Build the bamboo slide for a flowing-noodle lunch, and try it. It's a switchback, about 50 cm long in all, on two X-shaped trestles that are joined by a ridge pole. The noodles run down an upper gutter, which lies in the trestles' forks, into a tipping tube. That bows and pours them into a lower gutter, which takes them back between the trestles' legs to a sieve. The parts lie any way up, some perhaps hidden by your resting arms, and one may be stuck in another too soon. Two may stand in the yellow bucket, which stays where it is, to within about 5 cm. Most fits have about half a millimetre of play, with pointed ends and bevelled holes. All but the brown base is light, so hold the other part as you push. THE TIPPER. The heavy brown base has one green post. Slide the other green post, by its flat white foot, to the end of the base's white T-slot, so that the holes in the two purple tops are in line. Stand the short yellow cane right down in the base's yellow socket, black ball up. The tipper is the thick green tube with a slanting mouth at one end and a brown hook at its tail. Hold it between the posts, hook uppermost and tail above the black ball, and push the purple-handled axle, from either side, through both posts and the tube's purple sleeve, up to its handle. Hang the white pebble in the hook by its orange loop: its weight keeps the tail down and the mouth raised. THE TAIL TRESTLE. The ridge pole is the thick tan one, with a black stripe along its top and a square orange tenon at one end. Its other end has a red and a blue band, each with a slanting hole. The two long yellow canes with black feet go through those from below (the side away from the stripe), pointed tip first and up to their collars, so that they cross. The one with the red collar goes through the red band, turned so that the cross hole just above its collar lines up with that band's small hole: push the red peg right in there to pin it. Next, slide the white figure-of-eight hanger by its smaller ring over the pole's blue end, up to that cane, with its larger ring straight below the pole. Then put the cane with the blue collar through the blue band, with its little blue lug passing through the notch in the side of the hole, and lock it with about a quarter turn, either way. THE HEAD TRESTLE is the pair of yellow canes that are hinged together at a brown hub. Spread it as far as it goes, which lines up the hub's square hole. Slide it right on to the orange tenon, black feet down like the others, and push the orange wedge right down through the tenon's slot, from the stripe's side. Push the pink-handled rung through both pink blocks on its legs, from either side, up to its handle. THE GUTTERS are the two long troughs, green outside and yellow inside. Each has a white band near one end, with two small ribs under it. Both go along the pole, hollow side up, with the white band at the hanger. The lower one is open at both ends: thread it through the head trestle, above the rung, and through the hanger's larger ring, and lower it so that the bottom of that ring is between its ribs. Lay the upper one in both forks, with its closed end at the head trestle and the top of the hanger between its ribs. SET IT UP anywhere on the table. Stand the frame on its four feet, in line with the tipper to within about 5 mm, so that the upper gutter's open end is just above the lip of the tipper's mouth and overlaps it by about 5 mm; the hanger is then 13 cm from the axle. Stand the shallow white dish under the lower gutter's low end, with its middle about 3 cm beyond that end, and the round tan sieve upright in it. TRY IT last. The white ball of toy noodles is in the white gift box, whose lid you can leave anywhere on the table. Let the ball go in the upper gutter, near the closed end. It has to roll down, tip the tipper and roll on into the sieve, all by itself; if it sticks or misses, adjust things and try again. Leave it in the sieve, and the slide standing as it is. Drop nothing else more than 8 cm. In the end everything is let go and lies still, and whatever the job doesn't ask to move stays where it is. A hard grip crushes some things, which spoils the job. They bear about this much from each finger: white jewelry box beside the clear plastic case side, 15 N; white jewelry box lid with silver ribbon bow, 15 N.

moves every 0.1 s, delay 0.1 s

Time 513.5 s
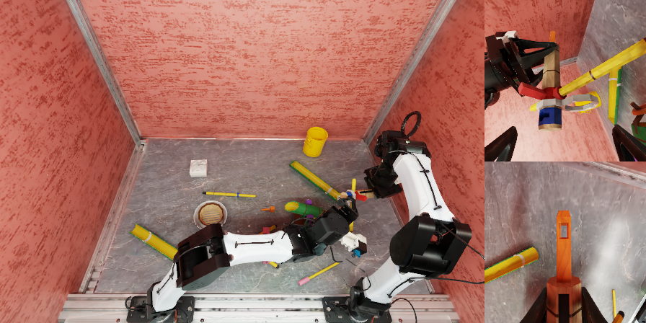C551 R612675357517598508526503403028 L579665345566523571470595498095

R499503499 L501508500
R499503499 L501508500
R499502499 L501508500
R499502499 L501508500
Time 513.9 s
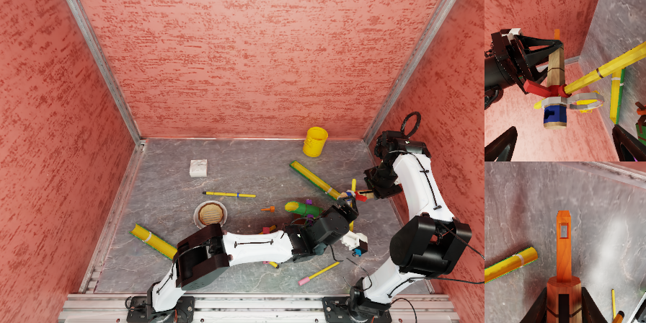C551 R612675357517598507526503403028 L579665345566522571470595498095

L501508500
L501507500
L501507501
L501507500
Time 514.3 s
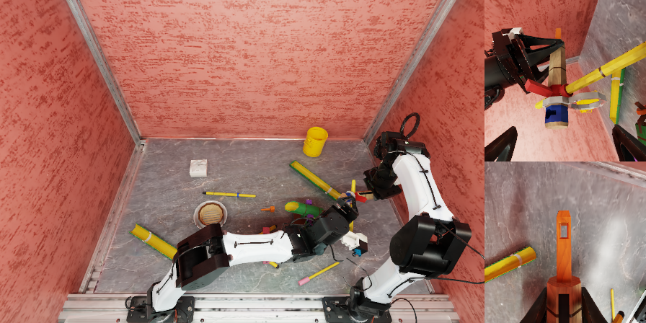C551 R612676357517598507526502403028 L579665345566523571470595497095

L501506500
L501505500
L501504501
L501502500
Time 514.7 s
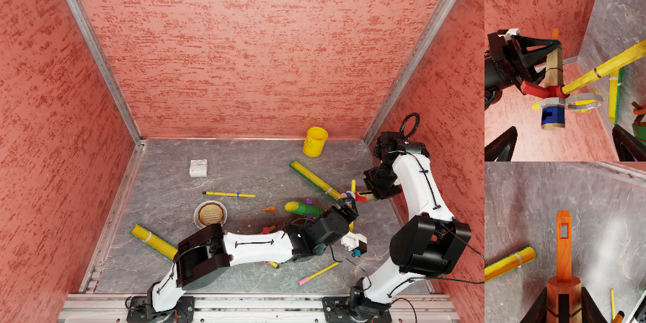C551 R612676357517598507526502403028 L579667345566524571469595497095

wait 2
L500498501
L500498501
L502498490503502500500
L504498479505503502500
L504494475504507496500
